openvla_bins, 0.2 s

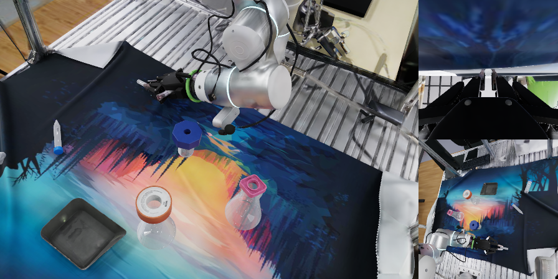R -176 -163 1059, -76 -11 64, -55 63 -54, 12. Camera 782, 9 -60 -79

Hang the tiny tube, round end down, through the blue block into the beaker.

129 122 121 128 128 128 1
